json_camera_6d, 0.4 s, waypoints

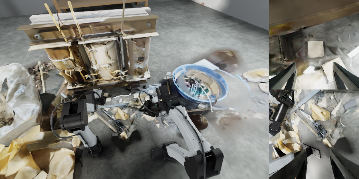R 52 136 689, -67 31 67, 71 53 47, 40. L -284 68 955, 14 -27 95, 99 12 -11, 60. Camera 829, -1 -63 -78
{"right": {"position": [0.052, 0.136, 0.689], "rotation": [0.208, -0.791, 0.575, 0.712, 0.526, 0.466], "gripper": 0.040}, "left": {"position": [-0.284, 0.068, 0.955], "rotation": [0.082, -0.957, -0.279, 0.987, 0.116, -0.110], "gripper": 0.060}}

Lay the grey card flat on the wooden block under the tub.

{"right": {"position": [0.052, 0.136, 0.689], "rotation": [0.208, -0.791, 0.575, 0.712, 0.526, 0.466], "gripper": 0.040}, "left": {"position": [-0.274, 0.058, 1.009], "rotation": [0.088, -0.965, -0.245, 0.987, 0.118, -0.110], "gripper": 0.061}}
